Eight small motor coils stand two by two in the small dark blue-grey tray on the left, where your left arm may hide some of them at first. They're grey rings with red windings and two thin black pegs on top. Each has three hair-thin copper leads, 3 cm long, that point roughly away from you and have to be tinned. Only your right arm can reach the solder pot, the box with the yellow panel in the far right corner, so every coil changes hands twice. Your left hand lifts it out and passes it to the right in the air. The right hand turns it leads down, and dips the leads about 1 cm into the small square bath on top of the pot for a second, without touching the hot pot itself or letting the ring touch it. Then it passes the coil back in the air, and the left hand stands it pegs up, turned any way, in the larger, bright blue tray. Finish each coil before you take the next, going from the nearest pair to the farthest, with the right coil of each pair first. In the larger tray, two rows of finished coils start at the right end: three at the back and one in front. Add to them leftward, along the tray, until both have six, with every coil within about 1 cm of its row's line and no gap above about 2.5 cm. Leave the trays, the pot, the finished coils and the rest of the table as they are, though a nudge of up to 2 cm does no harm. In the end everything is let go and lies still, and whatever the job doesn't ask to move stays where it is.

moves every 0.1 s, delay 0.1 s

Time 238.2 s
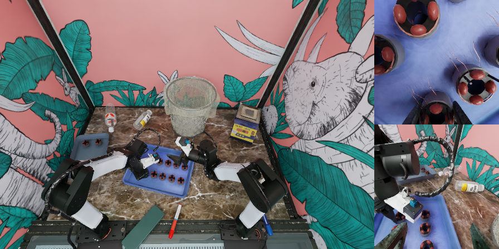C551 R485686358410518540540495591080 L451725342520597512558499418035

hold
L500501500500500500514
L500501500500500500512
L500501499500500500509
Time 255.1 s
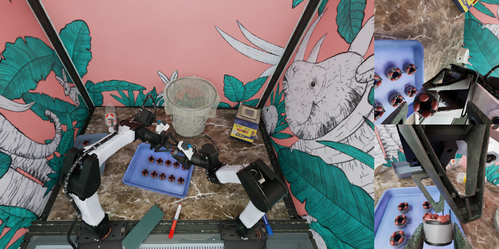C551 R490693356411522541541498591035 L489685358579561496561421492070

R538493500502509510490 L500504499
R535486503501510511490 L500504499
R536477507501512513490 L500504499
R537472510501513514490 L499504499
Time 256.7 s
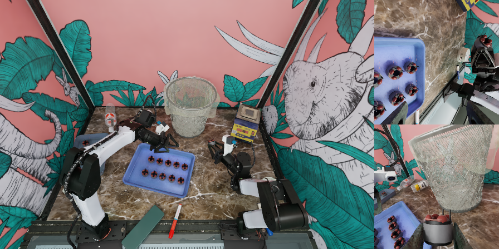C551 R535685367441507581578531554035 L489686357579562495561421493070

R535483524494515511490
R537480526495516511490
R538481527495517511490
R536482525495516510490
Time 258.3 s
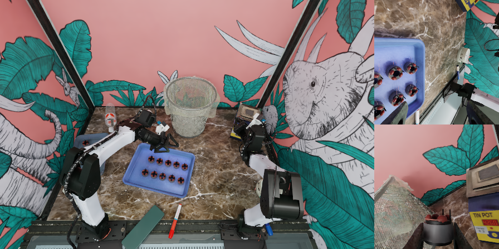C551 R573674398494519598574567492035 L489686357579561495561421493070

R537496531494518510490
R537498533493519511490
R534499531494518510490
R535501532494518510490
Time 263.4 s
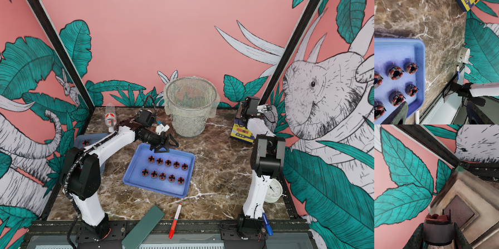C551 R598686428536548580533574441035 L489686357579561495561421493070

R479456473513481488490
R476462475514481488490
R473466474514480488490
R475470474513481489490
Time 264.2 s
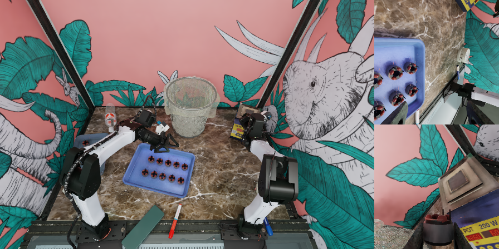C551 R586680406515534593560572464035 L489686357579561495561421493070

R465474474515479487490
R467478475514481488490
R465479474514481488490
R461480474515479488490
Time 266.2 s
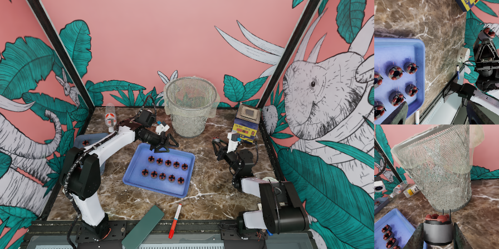C551 R538684369446509584580537547035 L489686357579561495561421493070

R460507478510481489490
R459506479511481489490
R460505480510482490490
R458506480510481490490
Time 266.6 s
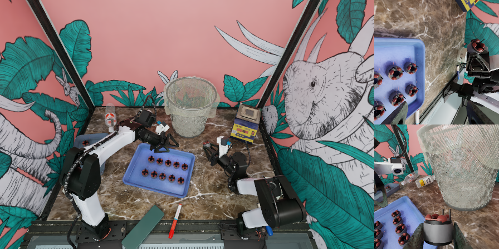C551 R526688364434509575574526562035 L489686357579561495561421493070

R458506481511481490490
R461504483511483491490
R459501486511482491490
R456496489513481491490
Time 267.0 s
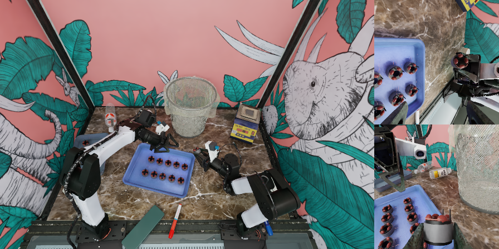C551 R515693358424513563565516575035 L489686357579561495561421493070

R459495491512482492490
R457499491510482491490
R458502492508482490490
R458503493506483490490
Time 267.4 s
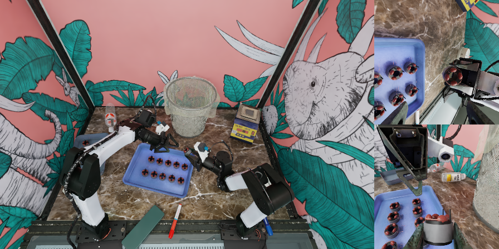C551 R503691357416512552553502585035 L489686357579561495561421493070

R464497497504487492490
R469493500501491494490
R474491502499494496490
R477491503499496497490
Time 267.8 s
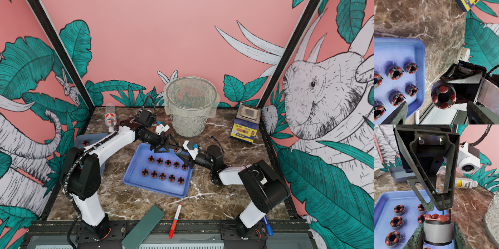C551 R492688357411514544543494590035 L489686357579561495561421493070

R484495502498498498490
R487498501498498498490
R492501500498498498490
R493501499498498498490
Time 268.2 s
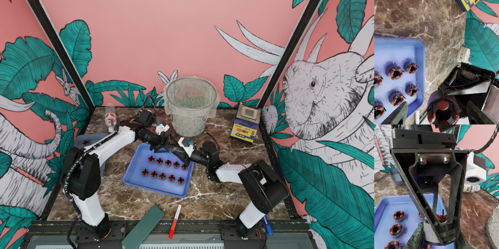C551 R488685358411515543542494590035 L489686357579561495561421493070

R495501498
R495501498
R495499498
R495498498
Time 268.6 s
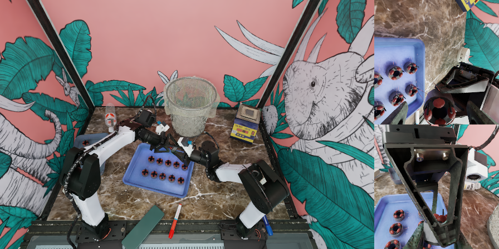C551 R488686359411517543543495590035 L489686357579561495561421493070

R495498498
R496499497
R498500497
R499501498
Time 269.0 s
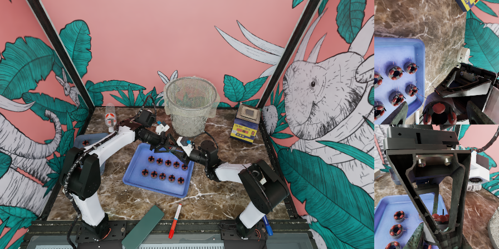C551 R487686359411517542542495591035 L489686357579561495561421493070

hold
hold
hold
hold
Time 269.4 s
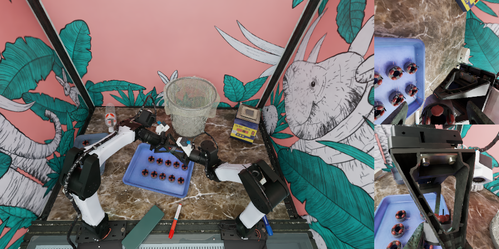C551 R486686358410518541541495591035 L489686357579561495561421493070

hold
L500500501500500500460
L500500500500500500460
L500500500500500500471
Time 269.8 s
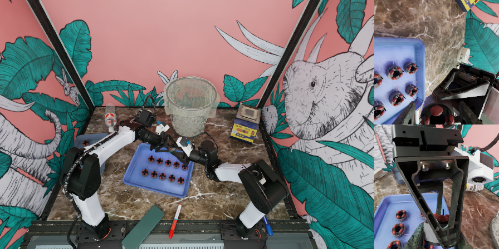C551 R486686358410518541540495591035 L489686357579561495561421493044

L500500500500500501487
L500500501500500501488
L500500501500500500488
R500499501501500501520
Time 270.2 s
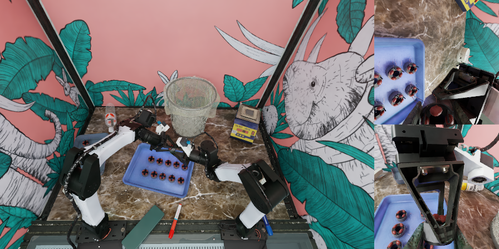C551 R486686358410518541540495591035 L489686357579561495561421493035

R500499501501500501520
R500499500501500501515
L500498500
R501502499 L500496501
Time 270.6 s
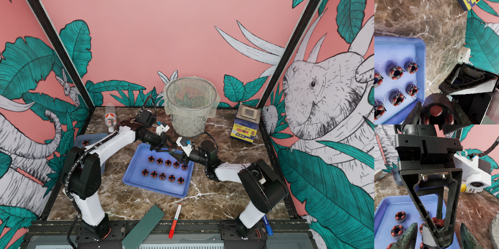C551 R486685358410516541540494591053 L489687357579562494561421494035

R501503499 L500496501
R501503499499500499527 L493491503
R501504499498500499527 L487485506
R501504499498500499514 L479479510
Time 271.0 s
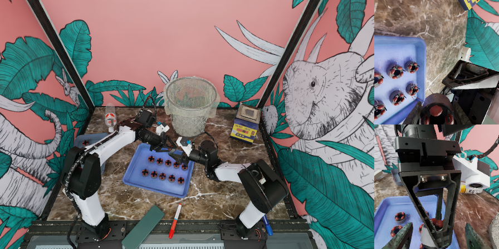C551 R486685358410516541540494591073 L488686357578562494562422494035

R500504499 L474475512
R500504499 L470486507504506504490
R501504499 L467498502507512509490
R501503500 L466513497509516514490
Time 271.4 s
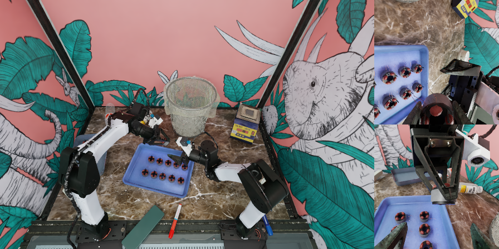C551 R486685358410516541540494591080 L481679363578563499562422491035

R501503499 L463523496511517517490
R500502499 L461529496513518519490
L461530498514518519490
L462531501515518519490
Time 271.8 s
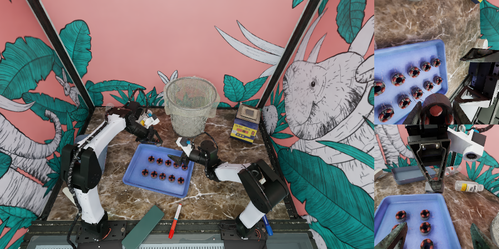C551 R486686358410517540540495591080 L470684363567574494570435470035

L462532502515518519490
L463536501515518520490
L463540499514518520490
L465541500515517520490
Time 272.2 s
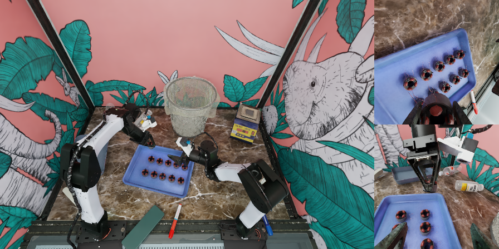C551 R486686358410517540540495591080 L460692364553585496572453449035

L466538504517517520490
L469535506518517519490
L471532508520517519490
L476530508521517518490
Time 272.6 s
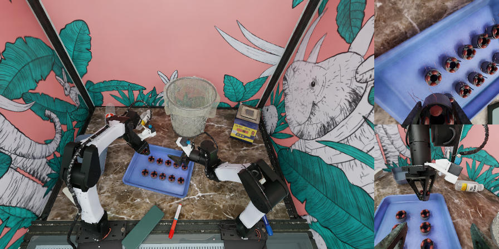C551 R486686358410517540540495591080 L453705363539592497569469434035

L481528508520516517490
L486518510517512514490
L493515510513508509490
L496512509510504505490
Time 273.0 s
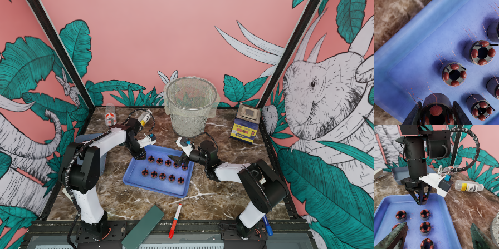C551 R486686358410517540540495591080 L447717363524597506560490420035

L497513505506502503490
L497512502504501503490
L498512501503500503490
L497511499502500503490
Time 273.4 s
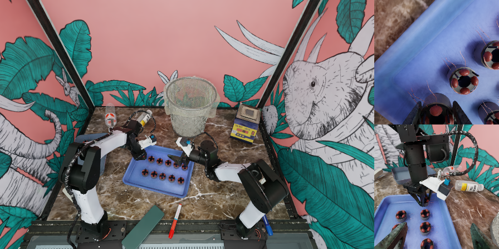C551 R486686358410517540540495591080 L446720365522597511557496418035

L497513498
L498513498
L498515497
L498516496
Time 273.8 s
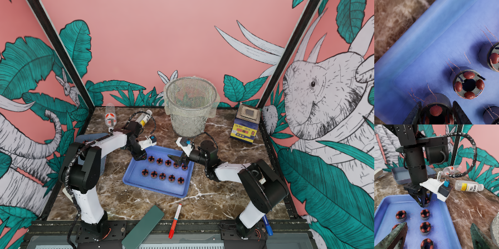C551 R486686358410517540540495591080 L446721366522597513557498418035

L498514496
L498511496
L498508496
L497508496
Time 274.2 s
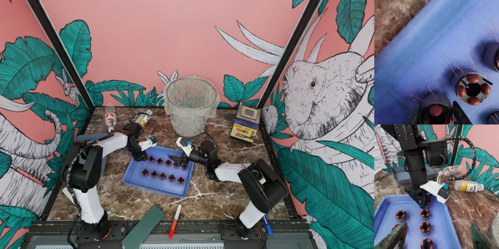C551 R486686358410517540540495591080 L446723366522597513557498418035

L497508495
L498508495
L498506495
L499504497
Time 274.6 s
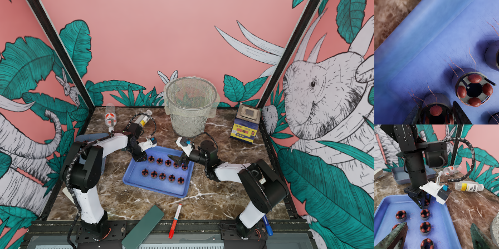C551 R486686358410517540540495591080 L446724365521597513557498418035

L499502499
L499501499
hold
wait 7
L499501499499499500514
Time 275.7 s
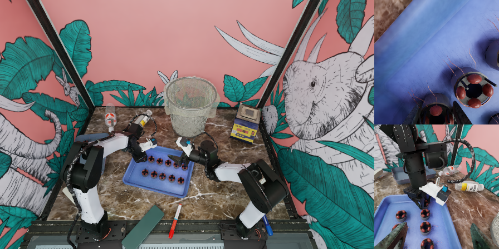C551 R486686358410517540540495591080 L446725365520597512557499418035

L499501499499499500512
L499501500499499500509
L501498502
L501498502
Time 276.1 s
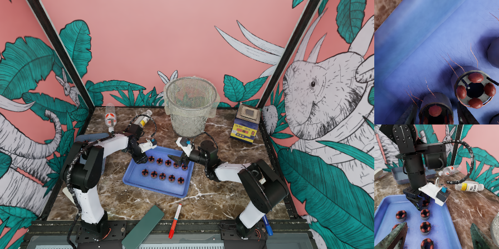C551 R486686358410517540540495591080 L445725364519597512557499418047

L501498502
L501483501
L501468502
L501460502
L487460505501499499507
L473464505501497500507
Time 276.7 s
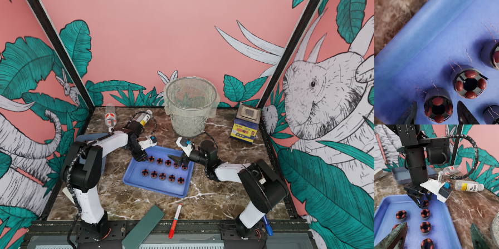C551 R486686358410517540540495591080 L446720365519598511558498418048

L463467506500496500505
L457472509500496500500
L457476509500496501500
L458480509500496501500
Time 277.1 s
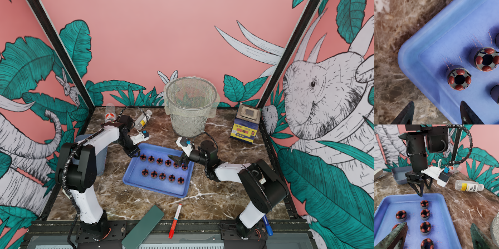C551 R486686358410517540540495591080 L434714368517598511565497424054

L472485505
L471489505499499501500
L467493506498498501500
L460494508497497502500
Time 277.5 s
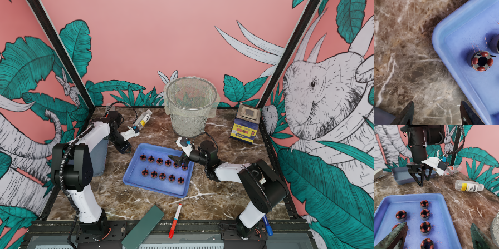C551 R486686358410517540540495591080 L423710371516598511569497428054

L467495506498497502500
R500500500502499500500 L468494506498498502500
R499500501503498500500 L466494506498497502500
R498500500504496500500 L459494509498496502500
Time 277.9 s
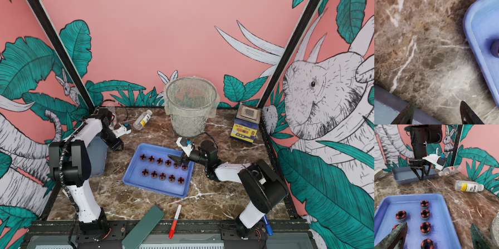C551 R486686358410517540540495591080 L412710374513599510574497433054

R498501499503496499500 L466495505498497502500
R498503500503495498500 L466496504498497502500
R497504501503495498500 L466496505497497502500
R497504502504494498500 L460496509498496502500
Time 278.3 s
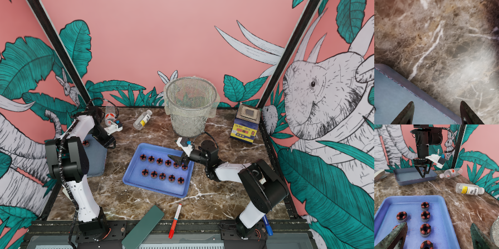C551 R486685357409515538538492592080 L401709376511599509579497438054

R496504502503495498500 L467497505498497502500
R495504503503495498500 L466498502497497502500
R495503504504494498500 L466497503497497502500
R495503505504494498500 L460497507497496502500
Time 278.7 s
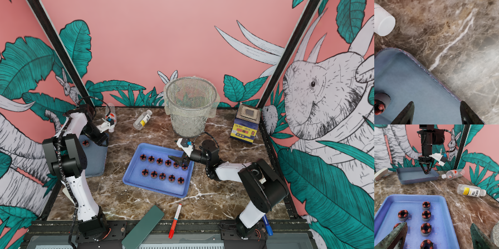C551 R486685357408515535534490593080 L390710379509599508583497444054

R495504505503495498500 L467498503498497501500
R495504504503495498500 L466499501497497501500
R494504503504494498500 L466500502496497501500
R495504504504494498500 L464500506496496502500
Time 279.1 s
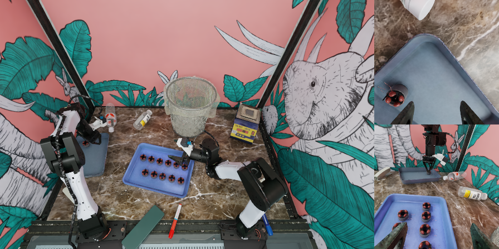C551 R486684357406514532531487594080 L379710382507600507586498450054

R495505504503495498500 L469501502497497502500
R496505504502496499500 L475503497496498501500
R496505504501497499500 L480503496496499500500
R496505504 L481503499
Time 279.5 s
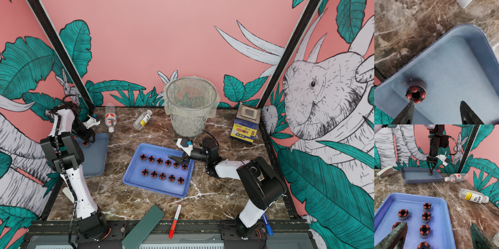C551 R485684357405514529527485595080 L369712385505600506589498455054

R497504504 L483503498498500500500
R497503504 L486502496
R499503502 L488500497
R499502501 L489500498499501500500
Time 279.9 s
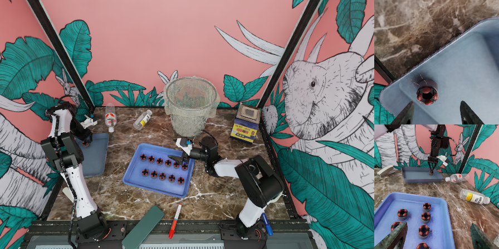C551 R484685358405514528526484595080 L364714386504600505590498456054

L489500498
L489501498
L490501497499501500500
L493499496
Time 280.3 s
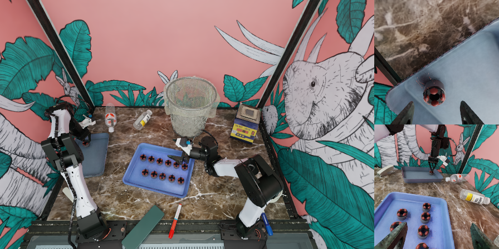C551 R484685358405514528525483595080 L362715387504600505590498457054

L495498495
L496497496
L497497497
L497497497
L496497497
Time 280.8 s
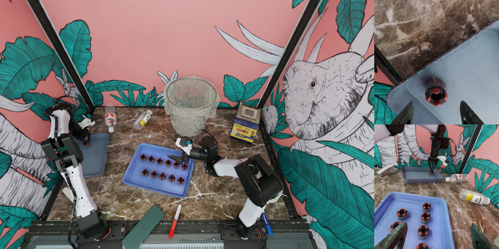C551 R484685358405514528525483595080 L361716387504600504591498458054

L497498497
L498499498
hold
hold
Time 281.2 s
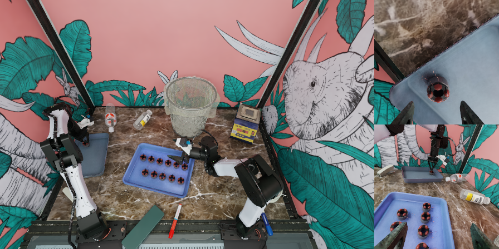C551 R484685358405514528525483595080 L359715386504600504590498456054

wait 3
L500508499
L500515498500501501500
L500520497
L499514499
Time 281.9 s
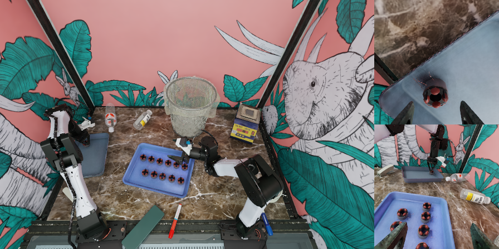C551 R484685358405514528525484595080 L360719385506600501590495456054

L497505504504502502500
L497500504504502502500
L497498503504501502500
L498499502503500502500
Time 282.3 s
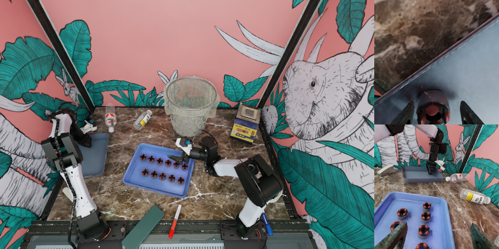C551 R484685358405514528525484595080 L360724384505600500589495454054

L498500501503500502500
L498500501503500502500
L498500501503500502500
L498500501
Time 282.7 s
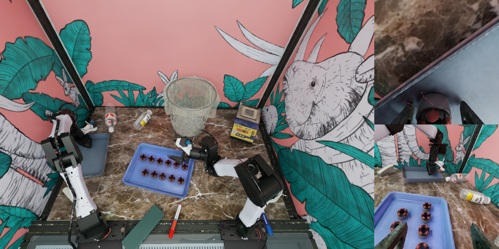C551 R484685358405514528525484595080 L360726384505600501589496454054

L498499501
L498499501
L498499501
L498499501
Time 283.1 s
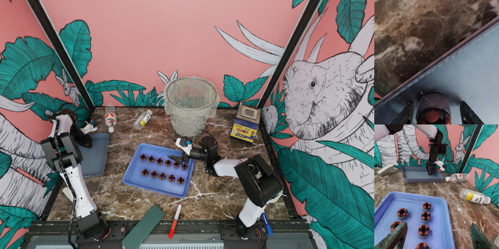C551 R484685358405514528525484595080 L360726384505600502589497454054

L498499501
L498499501
L498499501
L498499501
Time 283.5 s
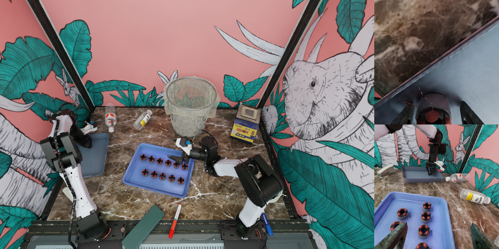C551 R484685358405514528525484595080 L360726384504600503589498454054

hold
hold
L498499498
L497499496
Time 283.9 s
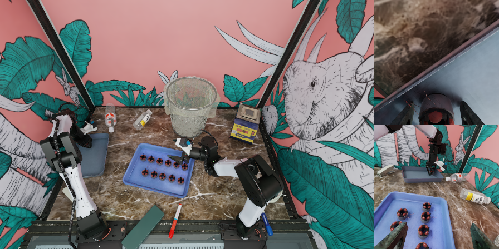C551 R484685358405514528525484595080 L359726385503600504589499454054

L498499496
L498499496
L499499496
L499498496
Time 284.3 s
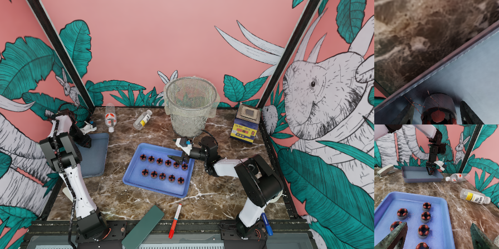C551 R484685358405514528525484595080 L359726385503600504589500454054

L500498496
L500499496
L502499497
L503499498
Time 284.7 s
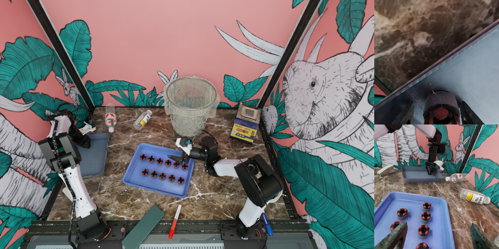C551 R484685358405514528525484595080 L358726385503600504589499454054

L503498499
L503499499
L503499499
L502499499
L502499499
L502499499
L502499499
L502499499
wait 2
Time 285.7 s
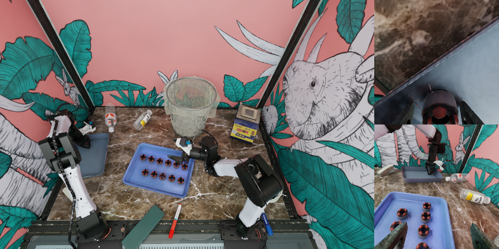C551 R484685358405514528525484595080 L358726384503600504589499454054

hold
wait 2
L500499501500500500468
L500499501500500500468
L500499502500500500483
